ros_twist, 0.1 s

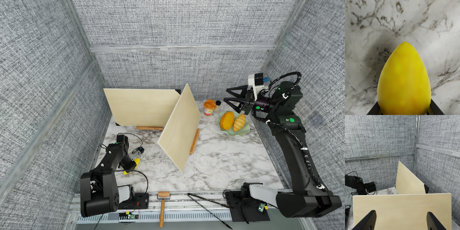R 289 -158 490, 40 91 0, 91 -40 -3, 62. L 177 332 34, 2 -1 -100, -71 -70 -1, 45. Camera -138 72 883, 64 0 -77, -2 -100 -1

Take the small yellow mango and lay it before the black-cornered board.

right_twist: {linear: {x: 0.000, y: 0.000, z: 0.000}, angular: {x: 0.00, y: 0.00, z: 0.00}}
right_gripper: {position: 0.062}
left_twist: {linear: {x: 0.004, y: -0.001, z: 0.001}, angular: {x: 0.00, y: -0.01, z: -0.04}}
left_gripper: {position: 0.041}
